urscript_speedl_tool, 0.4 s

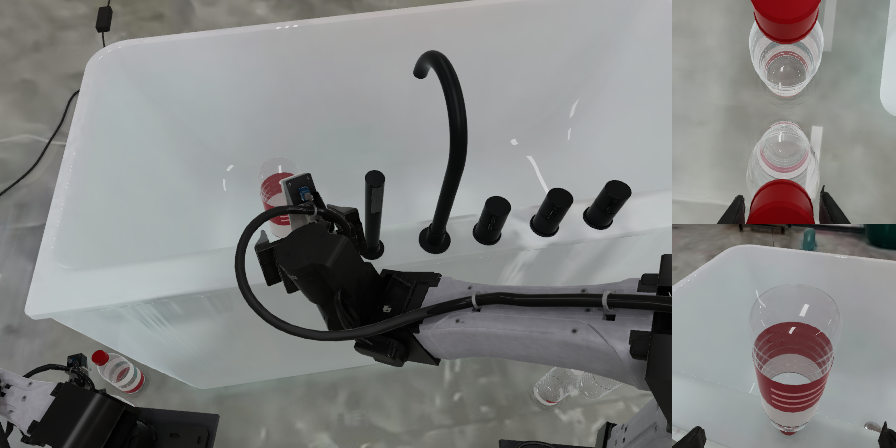R -70 529 360, -37 36 86, 92 -1 39, 91. L -571 1075 263, -12 90 41, 97 1 24, 38. Camera 1285, -3 83 56, 100 4 0

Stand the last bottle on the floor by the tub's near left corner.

speedl(in_tool([0.007, 0.001, 0.036, 0.00, 0.00, -0.01]), a=5) # right
rq_move(0) # right
speedl(in_tool([0.006, -0.005, 0.000, 0.00, 0.00, 0.00]), a=5) # left
rq_move(178) # left
